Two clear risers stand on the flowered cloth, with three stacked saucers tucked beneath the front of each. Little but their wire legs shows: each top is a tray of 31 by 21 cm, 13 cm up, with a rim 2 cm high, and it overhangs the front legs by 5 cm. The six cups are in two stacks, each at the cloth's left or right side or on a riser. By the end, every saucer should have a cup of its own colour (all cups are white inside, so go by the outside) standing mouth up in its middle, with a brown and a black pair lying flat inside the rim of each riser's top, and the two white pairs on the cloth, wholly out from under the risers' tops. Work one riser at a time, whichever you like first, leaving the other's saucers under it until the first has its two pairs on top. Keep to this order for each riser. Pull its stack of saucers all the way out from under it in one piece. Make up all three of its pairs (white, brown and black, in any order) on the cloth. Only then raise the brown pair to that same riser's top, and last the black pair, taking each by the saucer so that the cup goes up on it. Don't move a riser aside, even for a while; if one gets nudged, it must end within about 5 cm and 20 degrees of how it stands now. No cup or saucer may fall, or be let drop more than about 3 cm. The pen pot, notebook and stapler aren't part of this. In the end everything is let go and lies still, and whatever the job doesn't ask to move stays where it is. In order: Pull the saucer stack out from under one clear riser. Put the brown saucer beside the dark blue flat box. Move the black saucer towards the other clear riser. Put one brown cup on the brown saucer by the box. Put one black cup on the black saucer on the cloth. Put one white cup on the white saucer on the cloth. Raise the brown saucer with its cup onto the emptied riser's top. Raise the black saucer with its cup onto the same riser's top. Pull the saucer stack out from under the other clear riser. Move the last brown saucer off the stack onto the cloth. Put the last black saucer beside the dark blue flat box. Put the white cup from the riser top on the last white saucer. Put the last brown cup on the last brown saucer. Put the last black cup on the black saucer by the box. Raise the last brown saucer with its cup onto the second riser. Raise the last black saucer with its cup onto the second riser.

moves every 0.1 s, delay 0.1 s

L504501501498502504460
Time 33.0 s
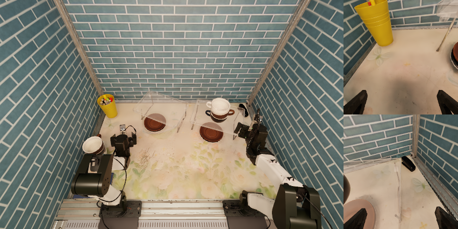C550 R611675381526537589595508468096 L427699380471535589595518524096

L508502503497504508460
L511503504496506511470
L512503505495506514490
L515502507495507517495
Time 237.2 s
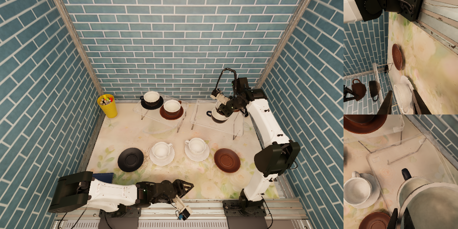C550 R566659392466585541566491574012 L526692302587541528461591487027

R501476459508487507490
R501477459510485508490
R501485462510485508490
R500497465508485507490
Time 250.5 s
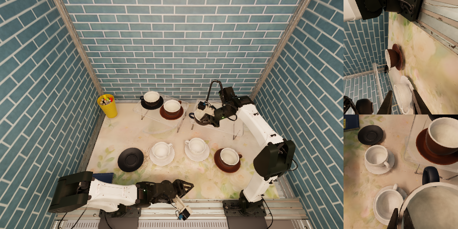C550 R537663375431572512518501598011 L526692302587541528461591487027

R459485492509495504490
R460486493509495504490
R460488491508495504490
R460489490507495503490
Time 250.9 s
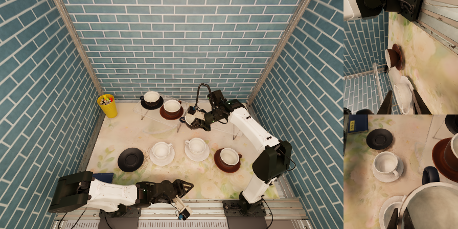C550 R523664368431572506510501599011 L526692302587541528461591487027

R462490490506495503490
R458489494507495505490
R455489500509495506490
R451491505510495507490
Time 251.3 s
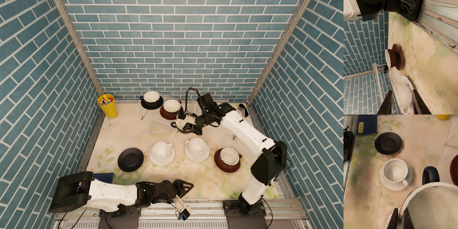C550 R513664362430572502504501600011 L526692302587541528461591487027

R449496505509495506490
R448498504508495506490
R450495504508495506490
R450493503508495507490
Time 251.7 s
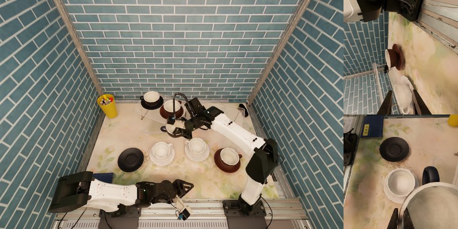C550 R500668358430572497497501600011 L526692302587541528461591487027

R449493503509495507490
R450494503508495507490
R449497502508495507490
R449499502507495508490
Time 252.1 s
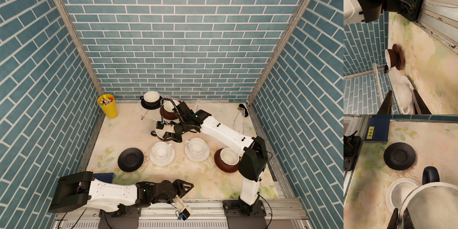C550 R486672353431572492490501599011 L526692302587541528461591487027

R451499502507495508490
R450500501507495508490
R449500500508495508490
R450499500508495508490
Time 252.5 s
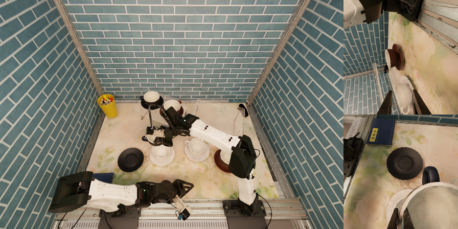C550 R476677350431572488485501599011 L526692302587541528461591487027

R450501499507495508490
R449503499507495508490
R452503499507496508490
R452505497506496508490
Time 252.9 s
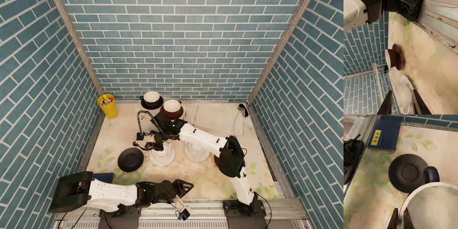C550 R463684345432572484478501598011 L526692302587541528461591487027

R451506496506496508490
R452504497506497509490
R451505495506498509490
R451506493506498509490
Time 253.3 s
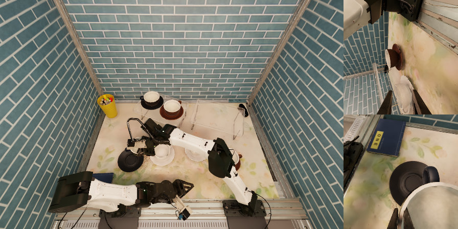C550 R454690341433572482475501597011 L526692302587541528461591487027

R454503495506499509490
R453503495506499510490
R454502495505500510490
R465507499505500508490
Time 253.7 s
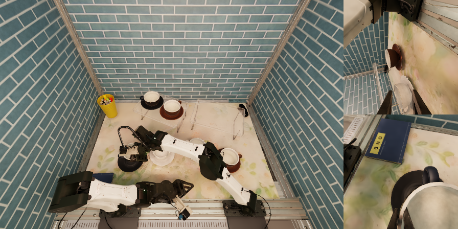C550 R444697336433572480473501596011 L526692302587541528461591487027

R477510501504500507490
R486508504504500506490
R489505508504501506490
R489502508505501506490
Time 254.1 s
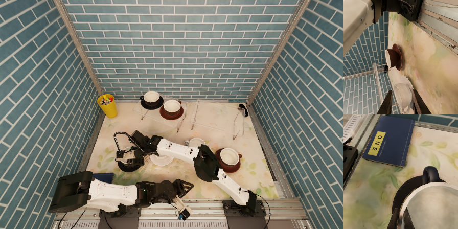C550 R441703333434572479472502596011 L526692302587541528461591487027

R489501508504501506490
R490502507504500505490
R491501507503500504490
R491502506503500504490
